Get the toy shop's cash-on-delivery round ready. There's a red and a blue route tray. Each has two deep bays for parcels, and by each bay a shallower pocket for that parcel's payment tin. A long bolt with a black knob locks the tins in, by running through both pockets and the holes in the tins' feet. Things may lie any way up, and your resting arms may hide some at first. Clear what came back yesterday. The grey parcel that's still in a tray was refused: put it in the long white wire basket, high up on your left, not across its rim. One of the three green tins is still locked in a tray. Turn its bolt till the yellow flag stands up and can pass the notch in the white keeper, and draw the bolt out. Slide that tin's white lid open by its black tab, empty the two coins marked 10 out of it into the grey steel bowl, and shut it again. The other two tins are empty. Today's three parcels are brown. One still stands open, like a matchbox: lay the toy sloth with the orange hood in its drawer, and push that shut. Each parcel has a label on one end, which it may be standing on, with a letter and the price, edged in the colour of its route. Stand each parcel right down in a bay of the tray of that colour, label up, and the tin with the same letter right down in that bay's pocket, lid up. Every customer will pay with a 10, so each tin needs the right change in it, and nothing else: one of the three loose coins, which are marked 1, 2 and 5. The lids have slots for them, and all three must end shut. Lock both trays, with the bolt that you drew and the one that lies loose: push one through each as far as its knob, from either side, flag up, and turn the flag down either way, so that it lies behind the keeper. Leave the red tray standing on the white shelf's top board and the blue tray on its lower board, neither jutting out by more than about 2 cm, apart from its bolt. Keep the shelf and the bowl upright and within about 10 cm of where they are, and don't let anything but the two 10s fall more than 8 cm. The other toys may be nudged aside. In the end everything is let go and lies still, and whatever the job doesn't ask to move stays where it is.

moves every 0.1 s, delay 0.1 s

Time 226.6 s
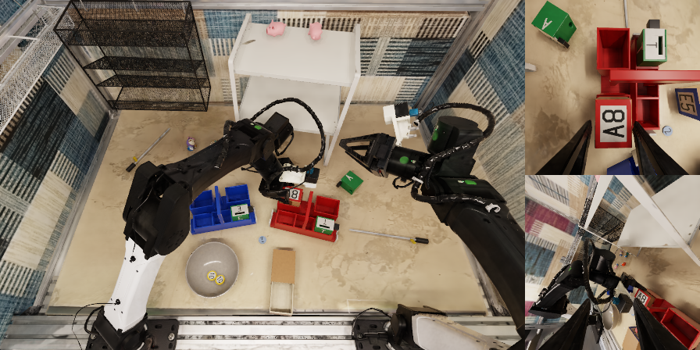C559 R547624344423532555555577532057 L517667338545588486476498403052

R537569528514496450500 L491475498
R538570519510490450515 L493479495
R539570513508485450515 L494479496
R540567505504480452508 L495479497
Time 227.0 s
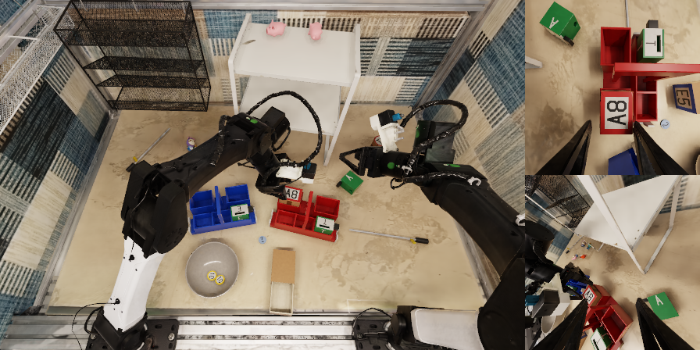C559 R555644350439556556579546541068 L516666338545588486476497403052

R539565499501476454500 L496479497502500498500
R536558494498475459500 L496479498502500497500
R533553491495474464500 L497481499502500497500
R524538492495481475500 L498489499
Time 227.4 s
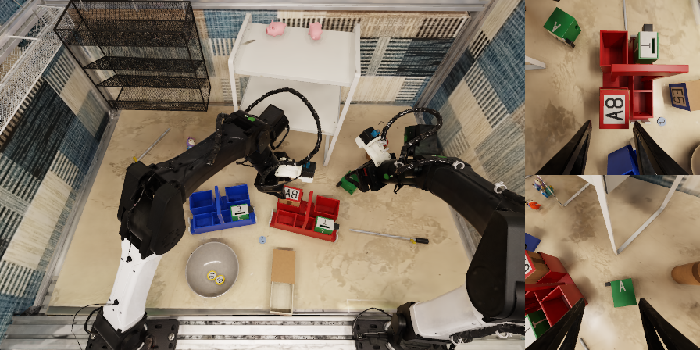C559 R566665350457578545580511559072 L515662338546588487475499403052

R517525495495488485500 L499500498
R509512496496494492500 L500507498
R506505499497497496500 L500508498
R504502499498499498500 L500508498
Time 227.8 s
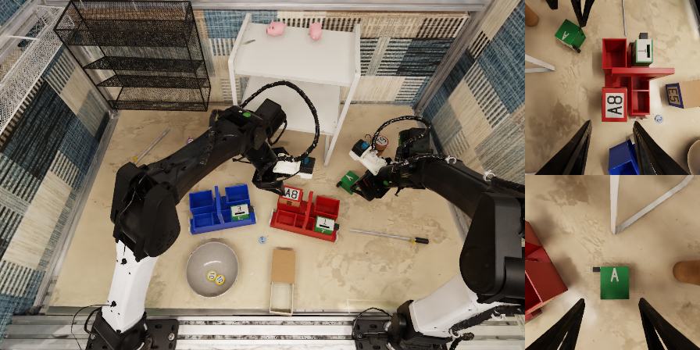C559 R570673349465586537572499569072 L514659338547587488475500403052

R502502499 L500508499
R502502499497500500500 L500506499
R502502498497500501500 L501505500
R501501499 L501505500
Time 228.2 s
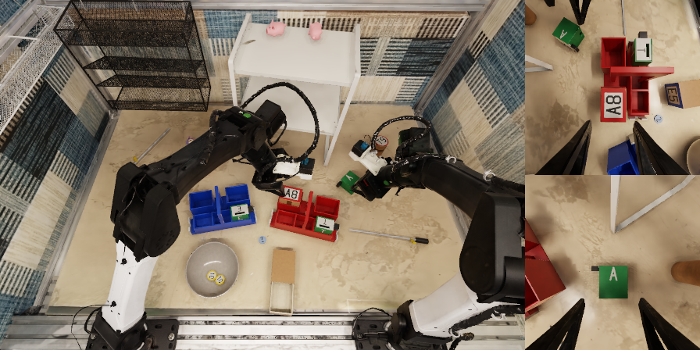C559 R571673349466586537572498570072 L514659337547587488475500403052

R501501498 L501505500
L501505500
L501504500
L501504501
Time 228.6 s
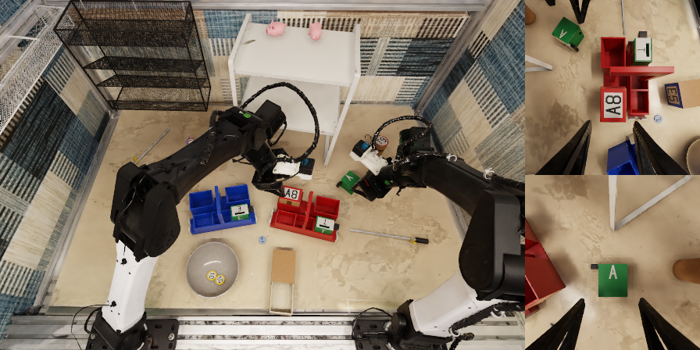C559 R571673348466587535572500570072 L514659337547587487475499403052

L500504501
L500503501
R499499501
R498499501
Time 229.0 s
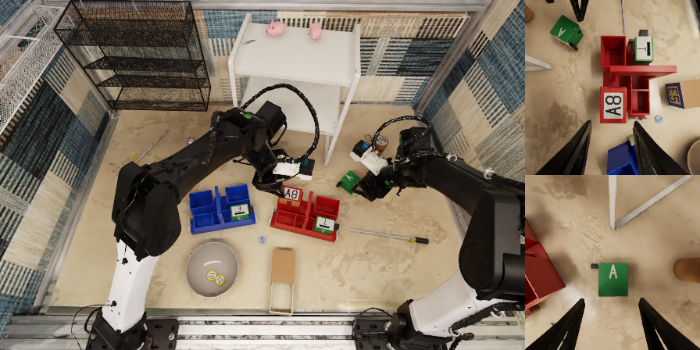C559 R571674348466587535572500569072 L514660337547587487475499403052

hold
R498501503501500500500
R498502507502501500500
R495507511
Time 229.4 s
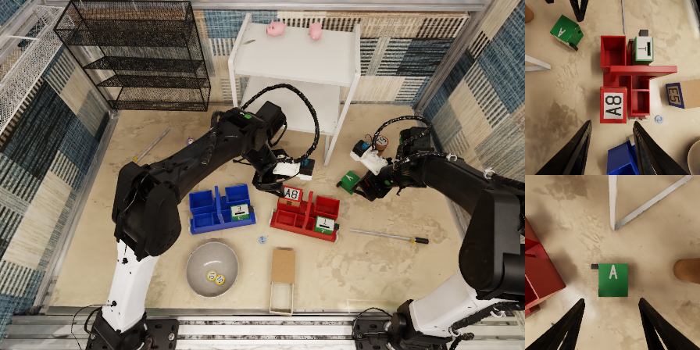C559 R571674349466587535572500570072 L514660337547587487475499403052

R493511516503502500500
R492514516503502500500
R491514515503502500500
R492512513503502500500
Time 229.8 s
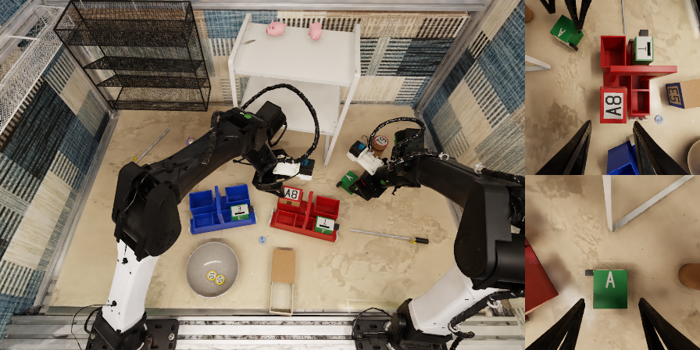C559 R570678351465587535572501569072 L514660337547587487475499403052

R495508510503502499500
R496508507
R496508505501501499500
R496511503
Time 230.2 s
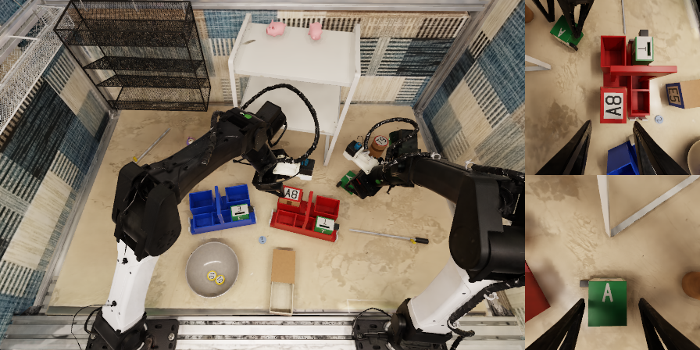C559 R568680354465586537572499570072 L514660337547587487475499403052

R495512502
R496509502
R496507501499502499500
R497508499
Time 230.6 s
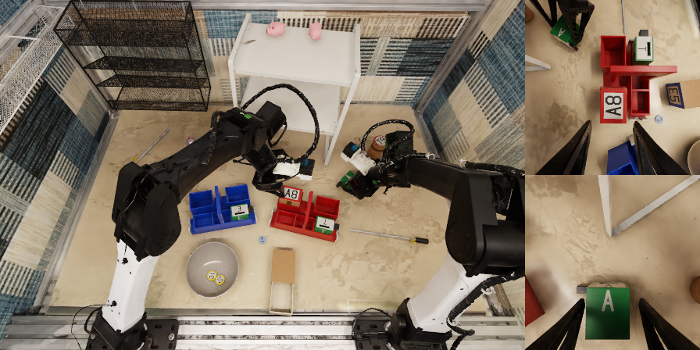C559 R567683355464586536571500570072 L514660337547587487475499403052

R498507499
R498506499
R499504499
R499504499
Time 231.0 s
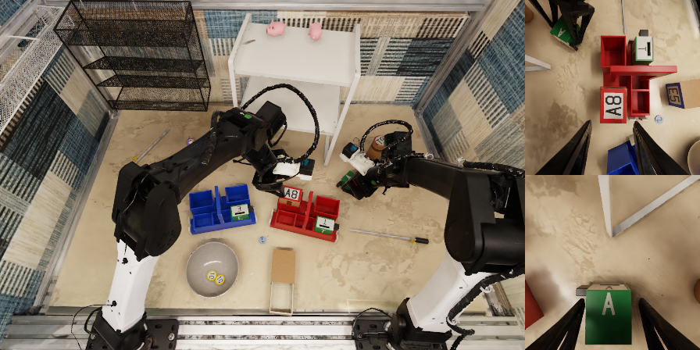C559 R567684355464586536572501570072 L514660337547587487475499403052

R499504499
R499505498
R500505498
R501505497
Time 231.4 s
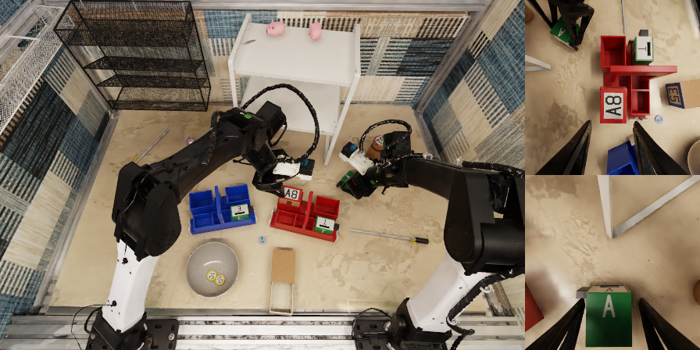C559 R566684355465586537572500569072 L514660337547587487475499403052

R501504497
R501502498
hold
hold
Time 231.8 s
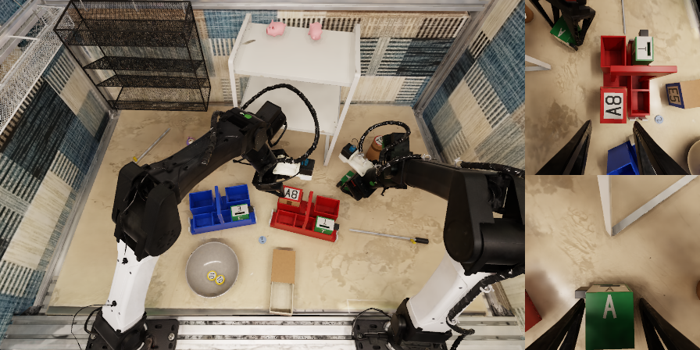C559 R567685354466587536573500568072 L514660337547587487475499403052

hold
R500500500500499500464 L493497501498499500500
R500500500500499500464 L486495503495497500500
R500500500500499500482 L470485510490491499500
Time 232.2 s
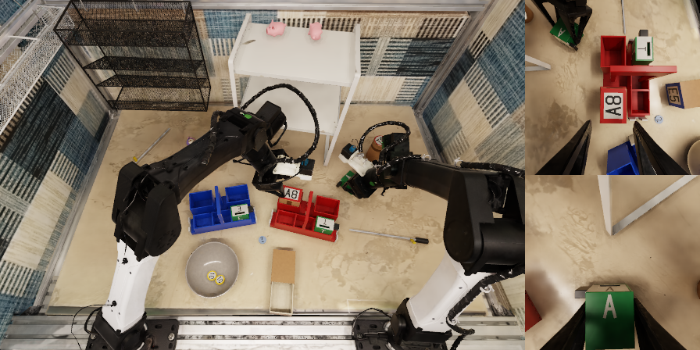C559 R567685354466587536573500568045 L513660337547587486476497403052

R500500500499499500492 L457476518486484497500
R499496496498499500491 L449463521482476495500
R499492492496498501491 L446454518478469493500
R500475490497497502490 L453445509475465492500
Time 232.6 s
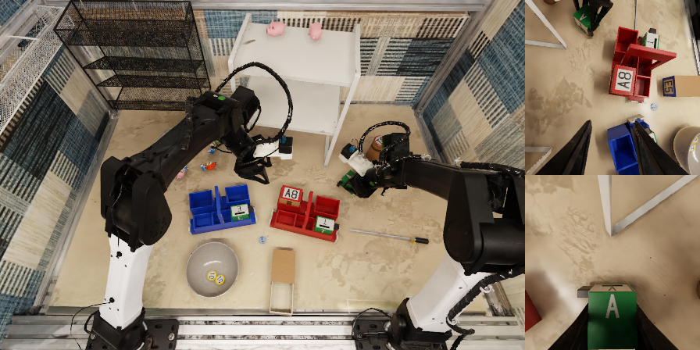C559 R567685354466587536573500569045 L498653347554583487498485401052

R502457489498496503490 L459437502474462490500
R501432495505494505490 L470429491475460489500
R501410504514493507490 L477421483476459489500
R492397511522491510490 L493420475482463489500
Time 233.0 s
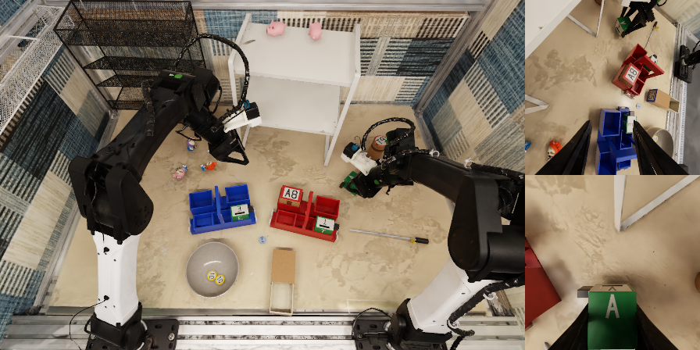C559 R568674352464587533571502571045 L485639351564576491535461415052

R481397510526490512490 L504427471486468489500
R466402509529488513490 L512449469490479492511
R456404511533488513490 L516466473495489494511
R444406512536487514490 L512481482498495496506
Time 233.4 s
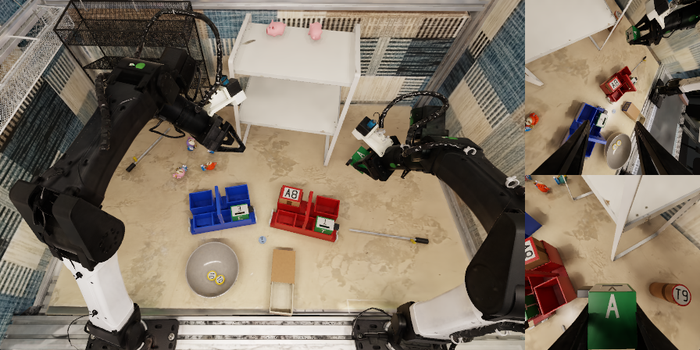C559 R564651355455575548566492574045 L486623343570572500551450430059

R436407511539487515490 L506488490500497498500
R431416504539488516490 L501488496502498498500
R430423500539489516490 L500487497503499498500
R427431496539490516490 L500487496504499498500
